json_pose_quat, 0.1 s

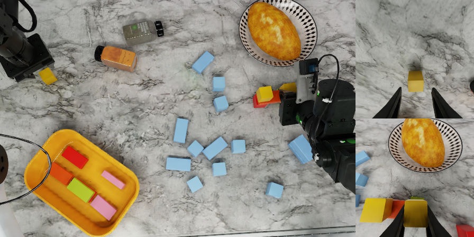R 380 -283 64, 72 7 -69, 9 -100 0, 29. L 480 322 52, 6 -1 -100, 47 -88 4, 49. Camera 152 -3 749, 25 -1 -97, -6 -100 0
{"right": {"position": [0.380, -0.283, 0.064], "rotation": [0.018, -0.918, -0.044, -0.394], "gripper": 0.029}, "left": {"position": [0.480, 0.322, 0.052], "rotation": [0.014, 0.969, 0.245, 0.027], "gripper": 0.049}}

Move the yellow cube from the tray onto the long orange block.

{"right": {"position": [0.380, -0.283, 0.060], "rotation": [0.019, -0.919, -0.048, -0.391], "gripper": 0.000}, "left": {"rotation": [0.015, 0.969, 0.245, 0.028]}}
